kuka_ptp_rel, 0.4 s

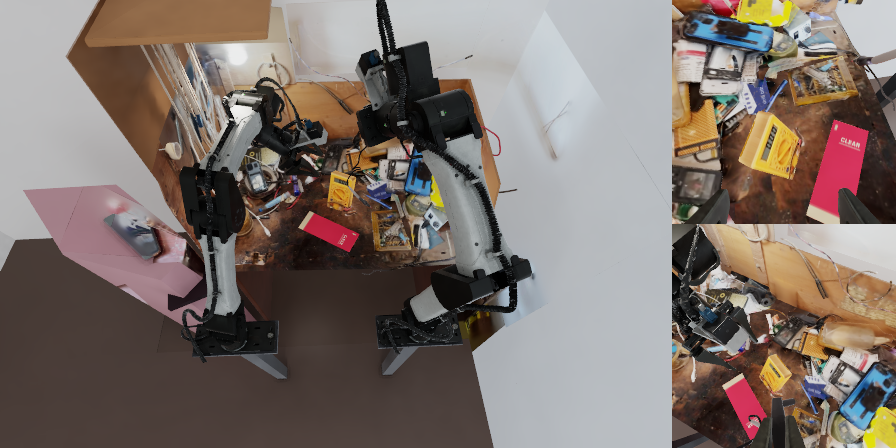R joints 19 83 116 -75 -4 -4, 319 -109 406, 69 31 -66, 42 -91 1, 8. L joints -13 124 120 -80 50 85, 393 8 200, -11 -76 -64, -99 17 -3, 65. Camera -193 -33 889, 50 0 -87, -4 -100 -2

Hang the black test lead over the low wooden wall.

R: PTP_REL {A1 -9.04, A2 2.01, A3 2.42, A4 0.03, A5 -2.56, A6 -2.41}
R: GRIP(0.4)
L: PTP_REL {A1 0.03, A2 -0.21, A3 -0.08, A4 0.10, A5 -0.03, A6 0.18}
L: GRIP(66.1)
